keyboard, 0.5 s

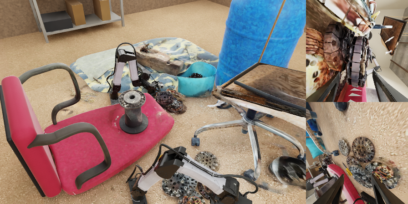R 297 975 547, 12 76 64, -15 65 -74, 58. L 45 1021 1347, 70 17 -70, 14 -98 -10, 69. Camera 1112, 0 63 78, 100 0 0

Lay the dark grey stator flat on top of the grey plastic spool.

R> x1 L> d1
